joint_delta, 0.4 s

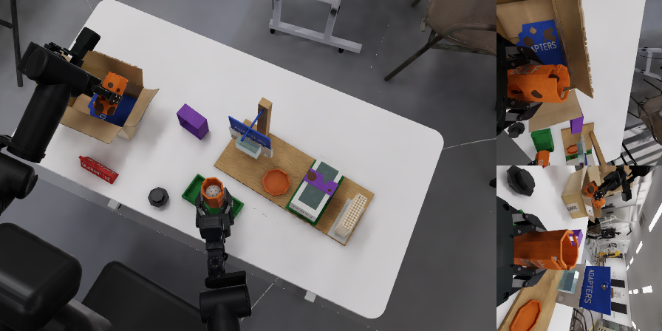R joints 4 -33 38 -96 -23 -7 -4, 424 -76 97, 81 54 -24, 55 -83 0, 56. L joints -38 17 -4 -72 -47 86 -88, 518 305 140, 26 -44 -86, -16 -90 41, 56. Camera 188 -314 1340, 27 15 -95, 49 -87 0

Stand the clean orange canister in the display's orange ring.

R500500500500500500500490 L498465577579534419584490
